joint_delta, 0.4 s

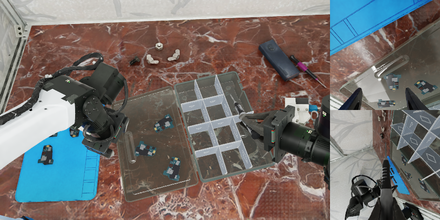R joints 13 48 30 -14 -34 85, 248 -148 197, 56 71 -43, -45 -18 -87, 13. L joints -28 92 62 -55 5 -94, 249 155 82, 3 -11 -99, 92 -39 7, 59. Camera 5 -9 726, 46 6 -89, 1 -100 -6

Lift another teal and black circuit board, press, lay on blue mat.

R500500500500500500487 L444565517557510366501
